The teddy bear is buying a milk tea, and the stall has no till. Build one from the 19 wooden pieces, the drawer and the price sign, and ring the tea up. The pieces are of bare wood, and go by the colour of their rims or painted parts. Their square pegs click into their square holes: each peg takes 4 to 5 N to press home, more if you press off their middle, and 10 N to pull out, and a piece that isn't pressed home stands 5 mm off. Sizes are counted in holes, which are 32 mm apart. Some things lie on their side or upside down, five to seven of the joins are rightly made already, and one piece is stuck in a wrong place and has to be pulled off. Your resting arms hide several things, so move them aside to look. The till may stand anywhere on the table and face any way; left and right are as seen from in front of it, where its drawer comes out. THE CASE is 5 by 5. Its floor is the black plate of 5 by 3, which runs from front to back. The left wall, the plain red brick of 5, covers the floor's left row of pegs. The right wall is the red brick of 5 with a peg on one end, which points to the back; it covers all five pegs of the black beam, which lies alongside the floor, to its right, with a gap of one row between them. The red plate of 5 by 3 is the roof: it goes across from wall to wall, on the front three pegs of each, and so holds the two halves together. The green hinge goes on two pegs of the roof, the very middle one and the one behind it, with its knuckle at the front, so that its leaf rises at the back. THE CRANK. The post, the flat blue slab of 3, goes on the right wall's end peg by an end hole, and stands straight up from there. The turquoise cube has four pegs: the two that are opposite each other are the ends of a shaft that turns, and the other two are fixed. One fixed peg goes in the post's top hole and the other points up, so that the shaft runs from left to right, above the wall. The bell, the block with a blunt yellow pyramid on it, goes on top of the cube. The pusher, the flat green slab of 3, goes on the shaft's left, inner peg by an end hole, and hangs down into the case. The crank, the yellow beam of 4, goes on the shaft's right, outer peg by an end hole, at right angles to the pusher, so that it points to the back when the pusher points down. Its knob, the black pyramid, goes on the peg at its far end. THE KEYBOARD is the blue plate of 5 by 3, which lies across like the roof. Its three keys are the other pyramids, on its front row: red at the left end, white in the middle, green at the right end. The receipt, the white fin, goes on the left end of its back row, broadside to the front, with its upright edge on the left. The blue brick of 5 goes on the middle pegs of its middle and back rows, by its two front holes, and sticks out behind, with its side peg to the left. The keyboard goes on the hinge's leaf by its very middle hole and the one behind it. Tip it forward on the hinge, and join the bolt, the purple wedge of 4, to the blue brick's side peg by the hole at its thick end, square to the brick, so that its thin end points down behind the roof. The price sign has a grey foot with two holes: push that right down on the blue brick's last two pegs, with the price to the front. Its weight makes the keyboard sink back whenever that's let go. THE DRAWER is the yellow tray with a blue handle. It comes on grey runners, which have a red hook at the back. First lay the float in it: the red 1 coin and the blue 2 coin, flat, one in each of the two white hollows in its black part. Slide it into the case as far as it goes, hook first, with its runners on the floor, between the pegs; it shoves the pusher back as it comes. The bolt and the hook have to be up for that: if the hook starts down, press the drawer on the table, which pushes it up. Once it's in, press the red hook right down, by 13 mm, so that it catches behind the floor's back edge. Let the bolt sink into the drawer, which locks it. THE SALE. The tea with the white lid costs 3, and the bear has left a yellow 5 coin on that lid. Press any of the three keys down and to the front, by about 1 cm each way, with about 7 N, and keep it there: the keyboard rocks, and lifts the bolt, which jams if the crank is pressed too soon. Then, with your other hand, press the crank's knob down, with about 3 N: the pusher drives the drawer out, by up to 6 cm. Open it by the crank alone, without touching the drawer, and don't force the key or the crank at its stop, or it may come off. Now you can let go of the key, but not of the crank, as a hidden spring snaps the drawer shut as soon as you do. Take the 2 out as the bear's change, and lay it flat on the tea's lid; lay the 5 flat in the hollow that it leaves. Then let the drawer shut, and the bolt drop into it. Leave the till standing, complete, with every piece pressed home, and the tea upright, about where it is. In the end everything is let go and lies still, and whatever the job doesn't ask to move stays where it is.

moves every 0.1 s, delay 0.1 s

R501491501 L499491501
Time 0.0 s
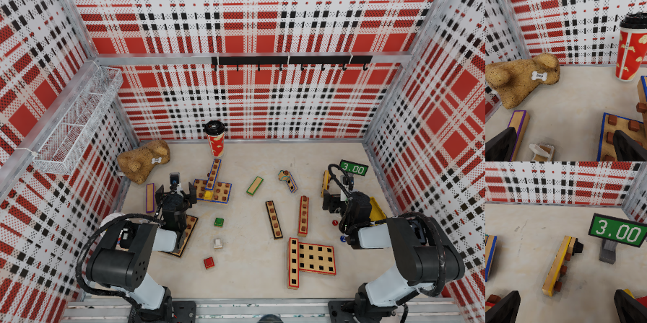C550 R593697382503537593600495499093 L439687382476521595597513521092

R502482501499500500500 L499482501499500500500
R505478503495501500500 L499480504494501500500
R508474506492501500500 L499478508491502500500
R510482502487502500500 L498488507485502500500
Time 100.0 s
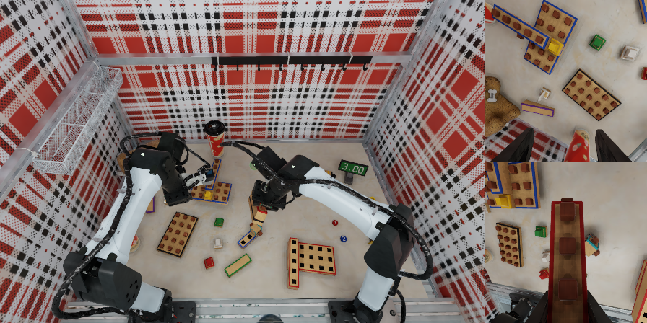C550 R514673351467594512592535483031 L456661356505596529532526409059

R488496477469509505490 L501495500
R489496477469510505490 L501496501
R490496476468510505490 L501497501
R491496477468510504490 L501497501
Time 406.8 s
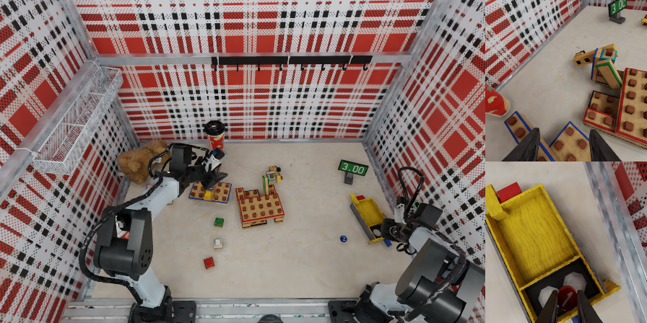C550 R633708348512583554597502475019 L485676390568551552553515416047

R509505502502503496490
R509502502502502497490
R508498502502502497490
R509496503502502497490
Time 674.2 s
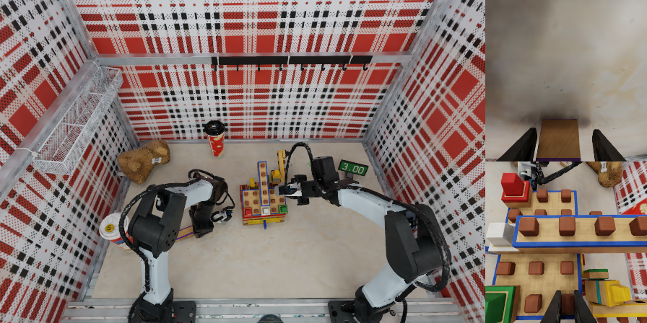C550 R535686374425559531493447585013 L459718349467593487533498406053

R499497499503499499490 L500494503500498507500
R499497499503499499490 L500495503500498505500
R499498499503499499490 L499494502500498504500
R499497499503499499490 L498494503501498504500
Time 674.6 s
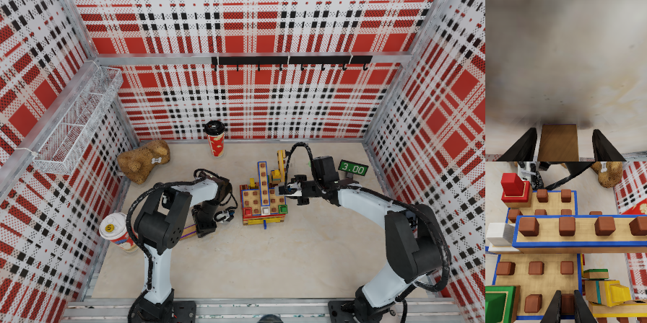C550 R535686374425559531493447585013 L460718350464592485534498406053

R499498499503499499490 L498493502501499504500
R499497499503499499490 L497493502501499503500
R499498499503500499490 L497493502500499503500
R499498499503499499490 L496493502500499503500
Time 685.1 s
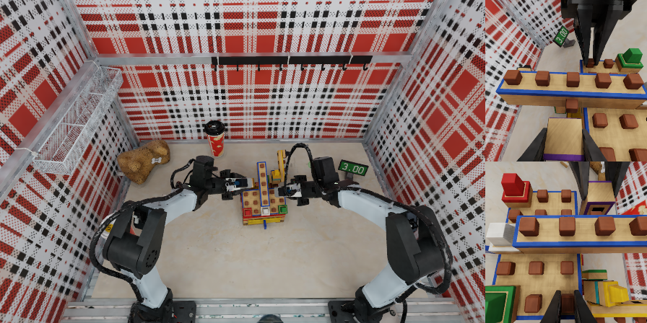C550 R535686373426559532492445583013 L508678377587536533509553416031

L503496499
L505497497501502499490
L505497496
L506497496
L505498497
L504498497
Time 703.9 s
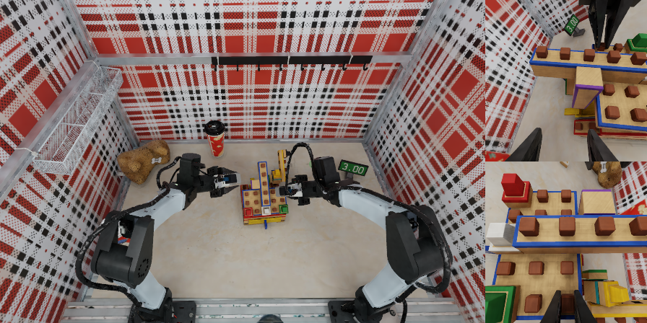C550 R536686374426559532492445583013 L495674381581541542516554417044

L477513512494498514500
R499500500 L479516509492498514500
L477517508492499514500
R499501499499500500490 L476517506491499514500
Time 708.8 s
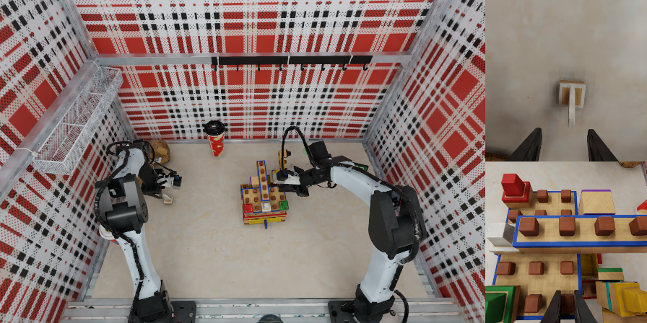C550 R536688377428569510492476597013 L420707384514599502497502400044

R499501498 L513500493497503496500
R499501498 L513500493497503496500
R499501498 L513500494497502496500
R499501498 L513499494497502496500
R499501498 L511499495497502497500
R499500498 L510499495497502497500
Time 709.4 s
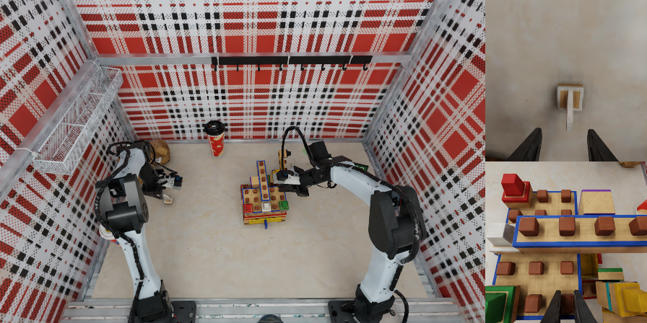C550 R536688377428569510492476597013 L422707384515599501496502400044

R499501498 L509499496498502497500
R499500498 L508499496498502497500
R499501498 L508499497498501497500
R499501498 L508499497498501498500
R499501498 L508499497498501498500
R499500498 L508499497498501498500
R499500498 L508499497498501498500
R499501498 L508499497498501498500
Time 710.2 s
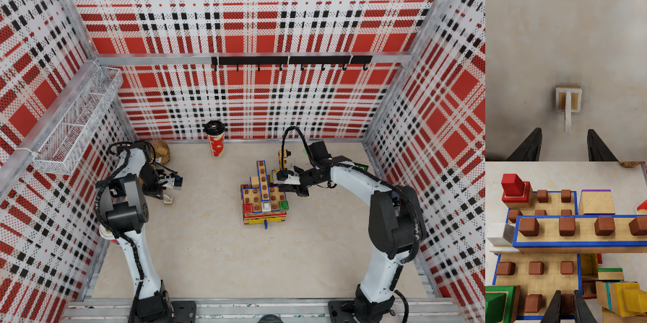C550 R536688377428569510492476597013 L422707383515599501496501400044

R499500498 L507499497
R499501498 L504499498
R499500498 L501500499
R499501498 L500500500
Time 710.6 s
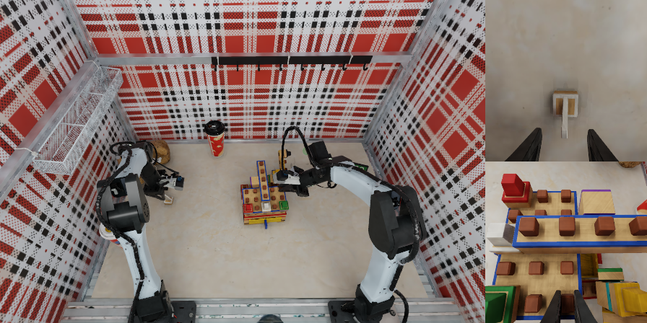C550 R536688377428569510492476597013 L424707383516599499495500400044

R499501498
R499501498
R499501498
R499501498
R499501498
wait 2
L500504501501500500480
L500509501501500500480
L500509501501500500489
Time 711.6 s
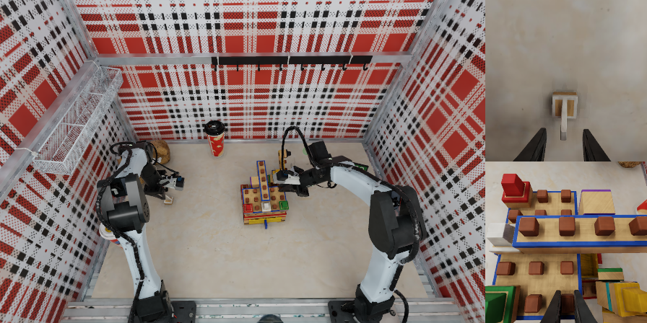C550 R536688377428569510492477597013 L424707382517599499495499400025

L500512501
L499512502
L499513502
L499513502
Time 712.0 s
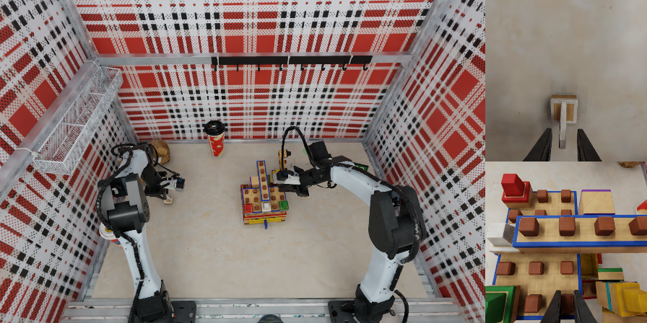C550 R536688377428569510492477597013 L424709382517599498495499400025

L500513502
L500511502
L500510502
L499507502
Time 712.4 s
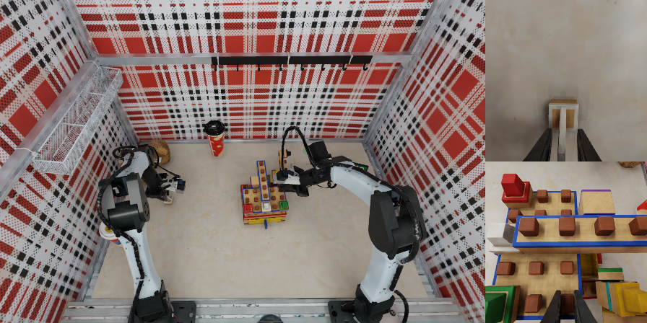C550 R536688377428569510492477597013 L424712382517599498495499400025

L499505502
L499504501
L500504501
L500504501
L500504501
L500504501
L500504501
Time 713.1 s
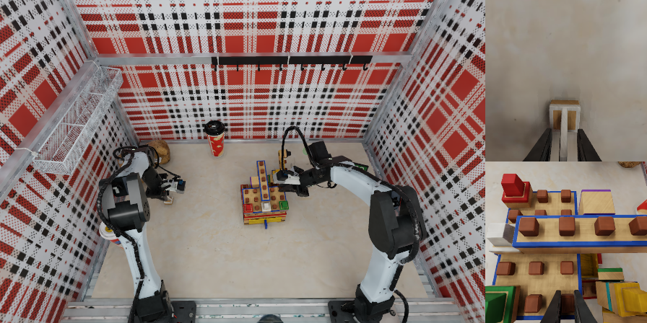C550 R536688377428569510492477597013 L424713383517599499495500400025

L500504500
L499503500
hold
hold
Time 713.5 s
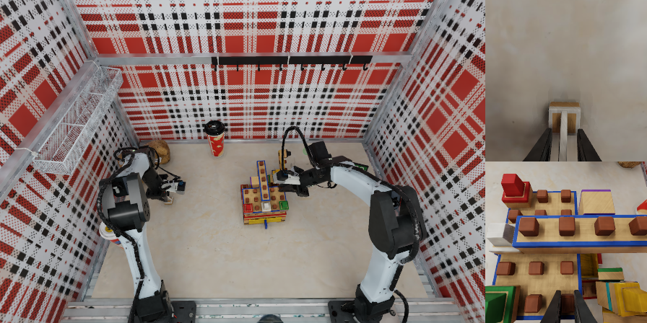C550 R536688377428568510492477597013 L424713383517599499495500400025

hold
hold
L500500500499500500476
L500500500499500500476
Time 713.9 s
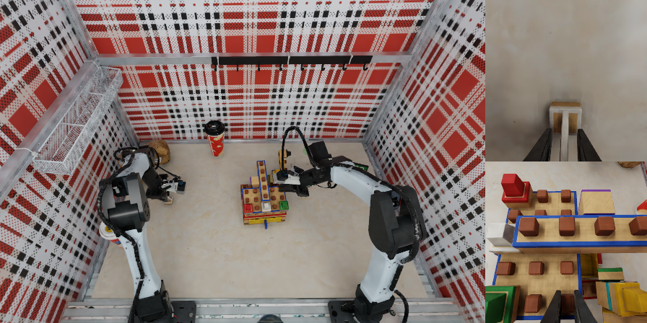C550 R536688377428568510492477597013 L424714383517599499495500400016

L500499500500500500492
hold
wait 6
R500500500500500500514
R500500500500499500513
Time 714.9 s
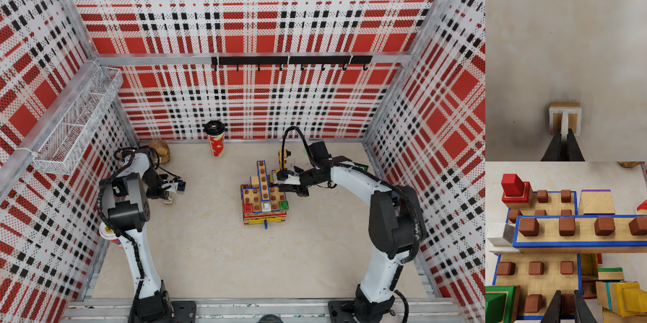C550 R535688377428568510492477597014 L424714383517599499495500400005

R501500500500499499511
R502500503503499498500
R502501505504499498500
R502501505504499498500
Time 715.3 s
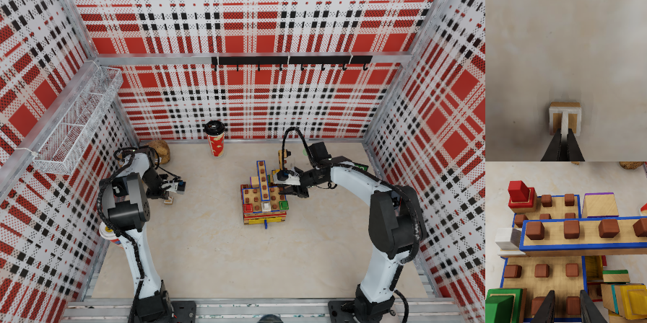C550 R535688376426567508492480598025 L424714383517599499495500400005

R508493506504500498500 L500490500
R514485506504500498500 L500480501
R525475507503502497500 L511466504501500501496
R534466510503504495500 L523456507502499502496
R534470513502507494500 L535457505503498503496
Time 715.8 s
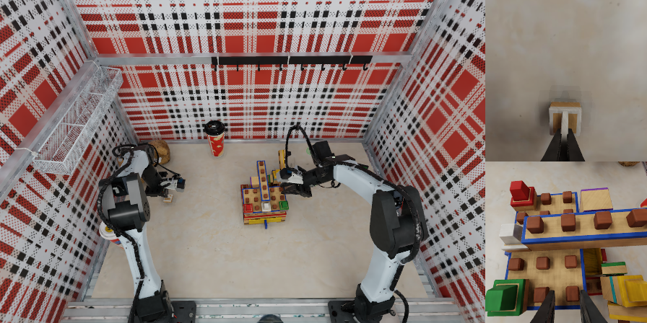C550 R539686376427568507495484599025 L425709384517599499495500400005

R529476514502508493500 L541459503504498503496
R524485514501509492500 L539461502505496504496
R519489513502508492500 L524467503505495504496
R520492516502509491500 L522470504506494504496
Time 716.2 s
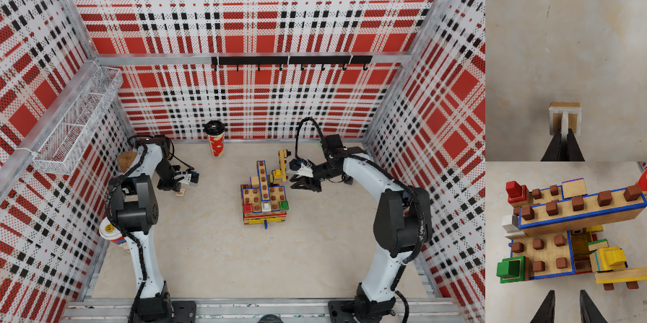C550 R547681379429570509505491600025 L441701385516599499493500400005

R523495519502511490500 L526470504506494504496
R525496522501513490500 L532467504507495504496
R522497521502511490500 L526469504508496504496
R522500521501511490500 L527468503509495503496
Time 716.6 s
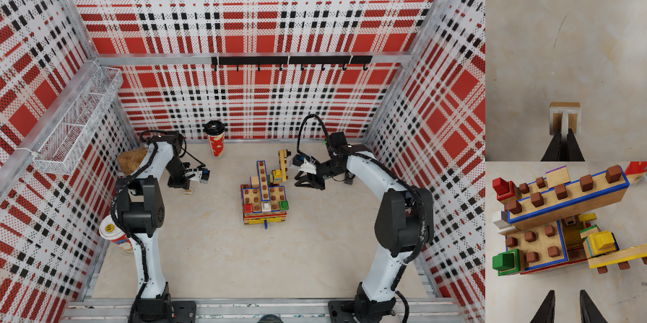C550 R551680381433573513516496599025 L452697385514599501495502400005

R523502522501512490500 L528468501509494503496
R526505523499513490500 L532468500509494503496
R523506521500511490500 L525472501508495502496
R523505522500511490500 L527472500508495501496
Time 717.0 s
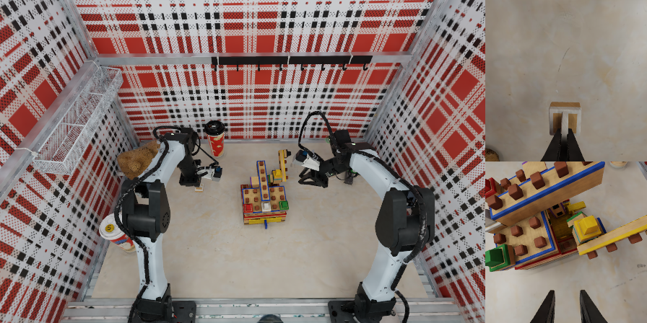C550 R555681383436575516525501597025 L461692384513599504497505400005

R523505521500512490500 L527470499509494501496
R526505523500514490500 L532467498511494501496
R524504521501511491500 L526468500511495501496
R524505522501511490500 L528468498511495499496
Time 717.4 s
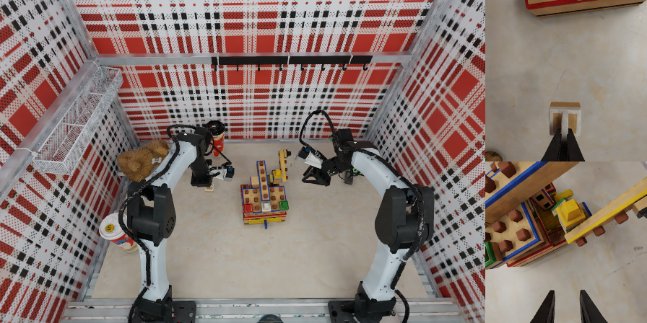C550 R560683386442579519538506592025 L473688381512599507498508400005

R524504523501512490500 L528469497510494499496
R527505524500514490500 L532468496511493498496
R524504521501511490500 L526471498511494499496
R525504521501512490500 L528469496511494497496
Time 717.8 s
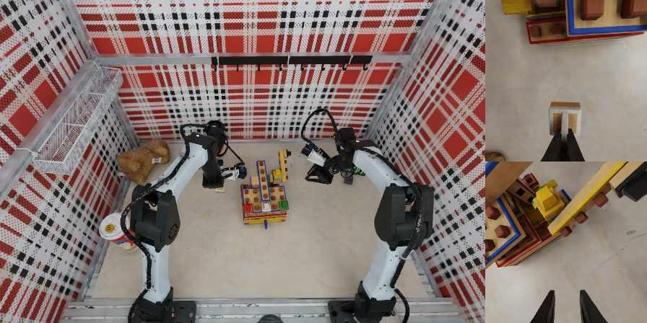C550 R564685389446582521549510587025 L484684377512599510500510401005

R526504521501513490500 L528469495511494497496
R528505522501514490500 L532468493512493496496
R526503522502511490500 L526470497512494496496
R528504523502513490500 L528472495512494495496
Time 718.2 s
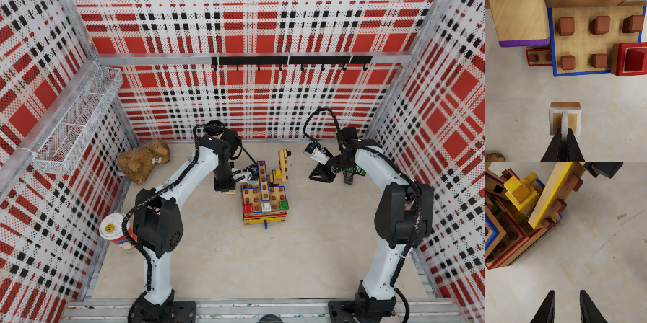C550 R569687391452584523560513579025 L494680372513598513502513401005

R529504524501515490500 L529475493511493494496
R530504523501515490500 L528478494511493494496
R535505526501518489500 L519491500510495495496
R538506527500521489500 L508504509509495496496
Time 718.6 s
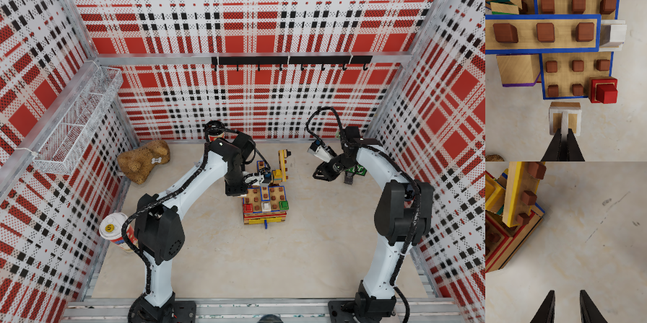C550 R574689394458587525571515569025 L503677367516597517505516401005

R542506528500523488500 L501503514508495497496
R544506528500525488500 L499495516509495497496
R546506527500526488500 L501487516510496496496
R546506527500526488500 L500488514509497497496
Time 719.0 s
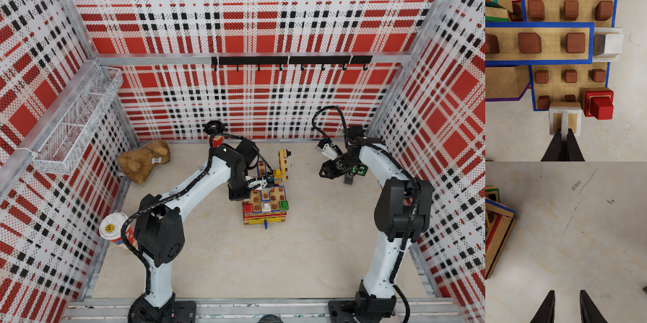C550 R583692398468591527586516549025 L503681367516597518507517402005

R547505527501526488500 L499488512508497497496
R547505526502526488500 L499487511508497498496
R547505525502526488500 L498487511508497498496
R548504525503527488500 L498487511508497498496
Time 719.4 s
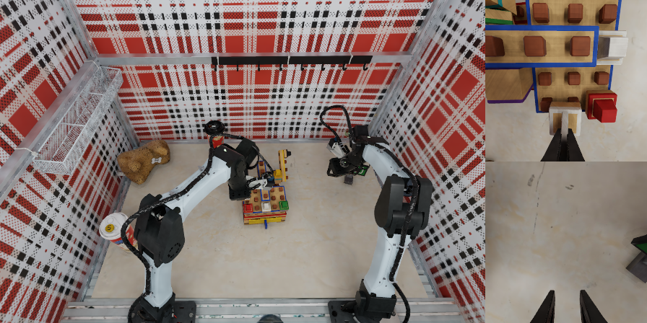C550 R593695401479594528596515524025 L503681367516597518507517402005

R549503525503527488500 L498487511507498498496
R550503524504527488500 L498488511507498498496
R551504523504527487500 L499487510507498498496
R550504522504526487500 L499487510507498498496
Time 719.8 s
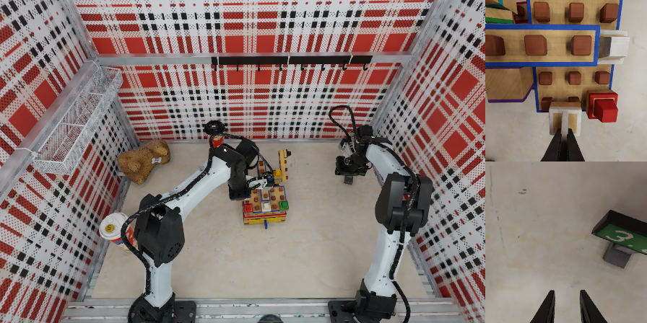C550 R601698403488595528599512501025 L503681367516597518507517402005

R540501520505519488500 L499487510507498498496
R537501520505517488500 L499487510507498498496
R535501519506515488500 L499487510507498498496
R535502519506514488500 L499488510507498498496
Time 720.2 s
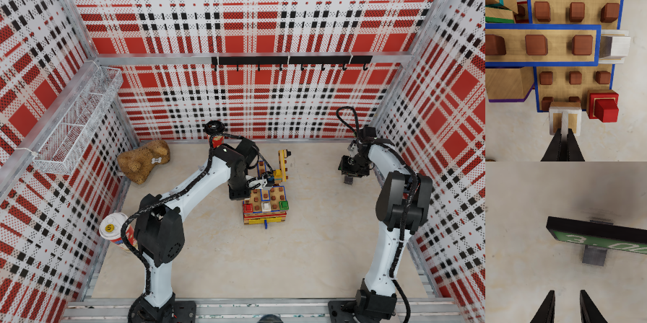C550 R609702405498596528597509478025 L503681368516597519507518402005

R533502517505512488500 L499489508506498498496
R528503516505508489500 L500492505504499498496
R523503515505504489500 L500496503
R520503515505502489500 L500499502
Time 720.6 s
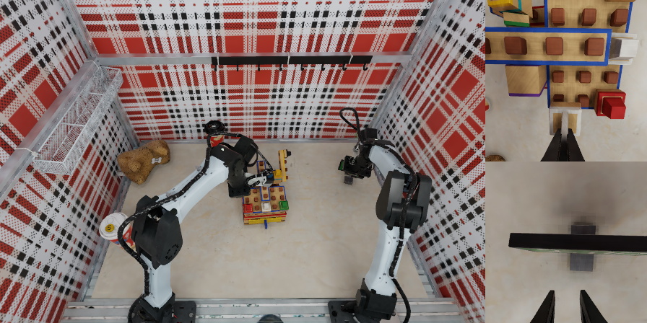C550 R613704406502596528595507469025 L503679370518596524509522403005

R519505513504501489500
R518509510503500490500
R518511509503500490500
R518509509503500490500
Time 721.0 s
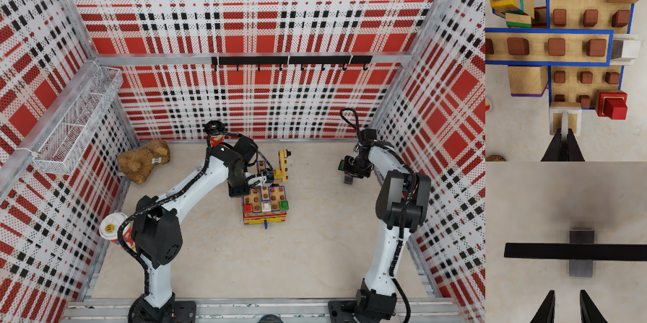C550 R613706406503596529595507468025 L503679370518595524509523403005

R518504510503500490500
R518501511503500490500
R518500511503500490500
R518500511503500490500
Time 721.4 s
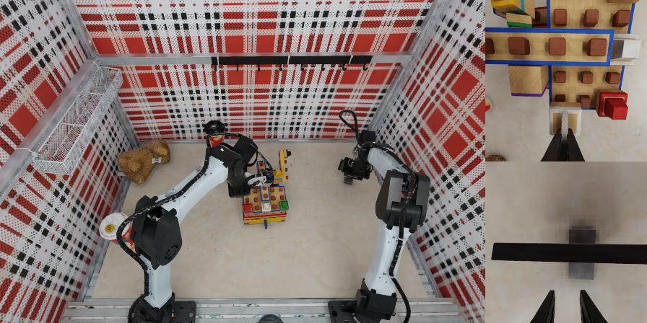C550 R613707406503596529595507468025 L503679370518595525509523403005

R518499511503500490500
R518498511503500490500
R518498511503500490500
R518498511503500490500
R518498511504500490500
R518497511504500490500
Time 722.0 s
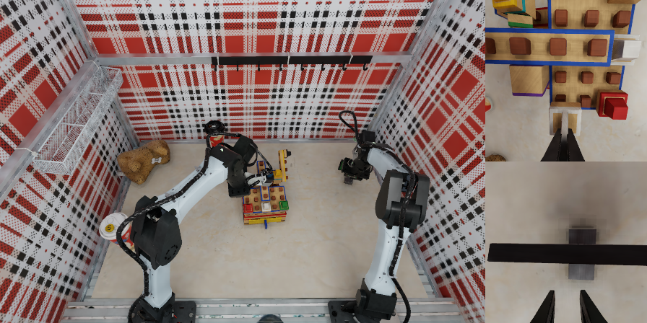C550 R613708406503596529595507468025 L503678370518595525509523403005

R516497510503500491500
R514497508502500491500
R514497508502499492500
R513497508502499492500
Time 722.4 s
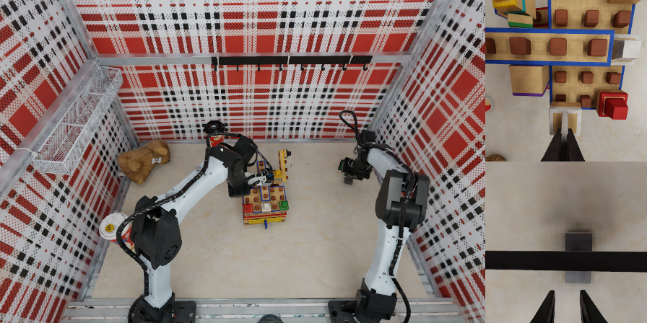C550 R614708407505595530594506468025 L503678370518595525509523403005

R513496508503499492500
R513496508503499492500
R513496508503499492500
R513496507502499492500
R513496507502499492500
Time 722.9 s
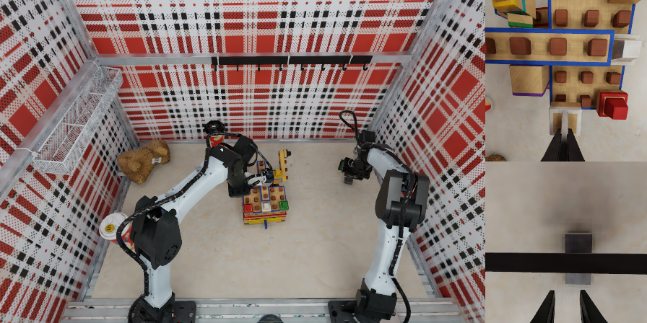C550 R615708407505595530594505468025 L503678370518595525509523403005

R511496506502499493500
R510496506502499494500
R509496506502499494500
R509496506502499495500
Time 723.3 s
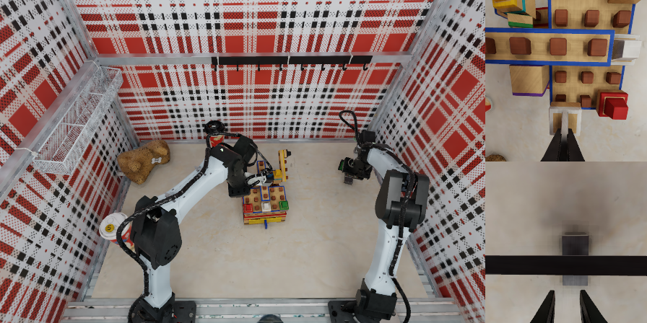C550 R615708407507595530594504467025 L503678370518595525509523403005

R509496506502499495500
R509496506502499495500
R509497506502499495500
R508496506502499495500
R507497506502499495500
R506497505501499496500
R506497505501499496500
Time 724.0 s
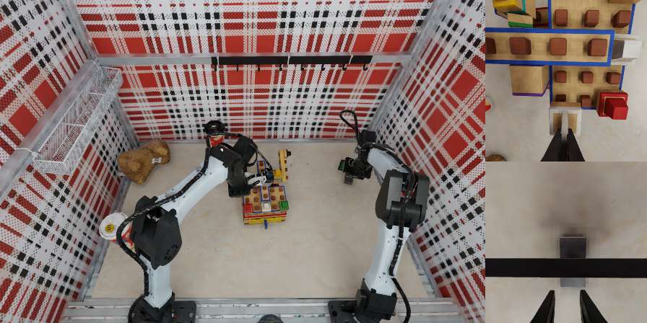C550 R616708408508595531595503468025 L503678370518595525509523403005

R506497505501499496500
R506497504501499496500
R505497504501499496500
R505497504501499496500
R505497504501499497500
R505497504501499497500
R505497504501499497500
R505497504501499497500
R505497504501499497500
R505497504501500497500
R504498503
